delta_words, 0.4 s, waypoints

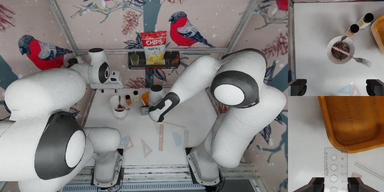R 67 776 487, -1 100 0, 98 1 21, 30. L -233 571 539, 0 100 -1, 100 0 -1, 78. Camera 894, -1 76 65, 100 1 0

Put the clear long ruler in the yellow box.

R right 6 up 1 away 151 ccw 10 close 3 L open 1
